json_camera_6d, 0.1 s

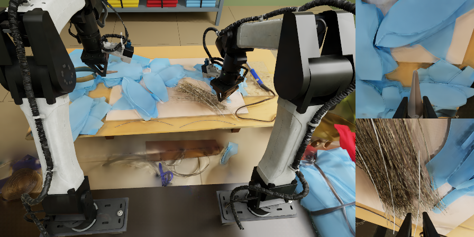R 164 -77 677, -1 58 81, 78 -50 37, 14. L -253 -160 619, -3 59 81, 12 80 -59, 18. Camera 548, 3 -58 -82
{"right": {"position": [0.164, -0.077, 0.677], "rotation": [-0.620, -0.643, 0.450, 0.785, -0.497, 0.370], "gripper": 0.014}, "left": {"position": [-0.253, -0.160, 0.619], "rotation": [0.993, -0.076, 0.094, 0.116, 0.802, -0.586], "gripper": 0.018}}

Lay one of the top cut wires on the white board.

{"right": {"position": [0.167, -0.073, 0.687], "rotation": [-0.593, -0.667, 0.451, 0.805, -0.481, 0.347], "gripper": 0.014}, "left": {"position": [-0.253, -0.160, 0.619], "rotation": [0.993, -0.076, 0.094, 0.116, 0.802, -0.586], "gripper": 0.000}}
